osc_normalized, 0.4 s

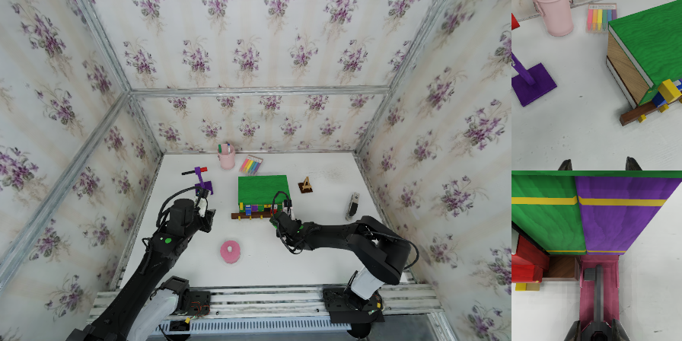R 293 -95 29, 66 0 -75, 2 -100 2, 26. L 278 214 177, 76 -29 -59, -35 -94 0, 39. Camera -118 48 884, 64 -2 -77, -2 -100 0

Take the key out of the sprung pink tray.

[0.000, 0.002, 0.004, 0.001, 0.001, -0.010, 0.25, 0.000, 0.000, 0.000, 0.000, 0.000, 0.000, 0.18]
